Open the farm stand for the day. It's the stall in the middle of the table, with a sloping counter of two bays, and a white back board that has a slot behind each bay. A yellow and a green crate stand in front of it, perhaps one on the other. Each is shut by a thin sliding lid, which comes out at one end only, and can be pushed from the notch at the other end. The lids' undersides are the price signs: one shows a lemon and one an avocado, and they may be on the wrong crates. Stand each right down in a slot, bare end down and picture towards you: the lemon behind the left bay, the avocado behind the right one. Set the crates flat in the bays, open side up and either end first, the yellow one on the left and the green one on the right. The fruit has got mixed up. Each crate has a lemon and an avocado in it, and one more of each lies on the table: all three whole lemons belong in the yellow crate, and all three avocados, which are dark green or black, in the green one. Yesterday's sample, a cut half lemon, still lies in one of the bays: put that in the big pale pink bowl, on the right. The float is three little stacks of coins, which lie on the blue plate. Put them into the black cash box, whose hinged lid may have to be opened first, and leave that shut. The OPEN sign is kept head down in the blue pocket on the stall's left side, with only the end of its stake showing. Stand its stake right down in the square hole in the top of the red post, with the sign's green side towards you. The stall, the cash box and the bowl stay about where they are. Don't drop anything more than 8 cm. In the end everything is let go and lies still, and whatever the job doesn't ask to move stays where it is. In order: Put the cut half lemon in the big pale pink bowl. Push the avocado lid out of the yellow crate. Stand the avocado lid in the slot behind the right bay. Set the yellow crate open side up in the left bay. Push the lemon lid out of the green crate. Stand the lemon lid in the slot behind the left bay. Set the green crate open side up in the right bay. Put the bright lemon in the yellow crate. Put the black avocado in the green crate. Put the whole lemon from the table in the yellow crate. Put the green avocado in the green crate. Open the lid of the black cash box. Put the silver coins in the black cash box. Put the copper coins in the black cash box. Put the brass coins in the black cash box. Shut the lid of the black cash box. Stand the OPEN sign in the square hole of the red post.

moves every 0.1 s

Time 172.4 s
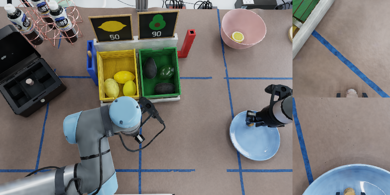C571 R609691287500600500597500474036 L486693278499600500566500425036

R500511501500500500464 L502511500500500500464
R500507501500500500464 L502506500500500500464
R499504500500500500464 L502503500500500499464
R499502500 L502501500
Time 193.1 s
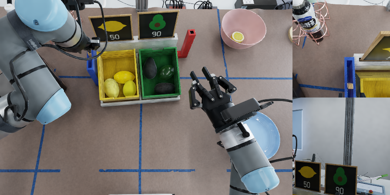C571 R537623313463505593593500538037 L447643342496594534600501509030

L501499503
L500500502
hold
hold
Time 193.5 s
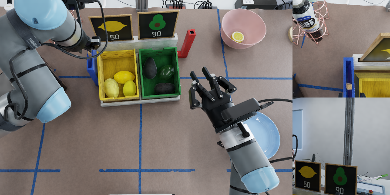C571 R537623313463505593593500538037 L447643342496594534600500510030

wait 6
L499502502
L499505503
L499511506
L499516509
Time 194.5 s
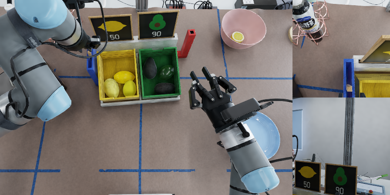C571 R537623313463505593593500538037 L447644343497594534600500510030

L499522510
L499527511
L500529510
L500529508
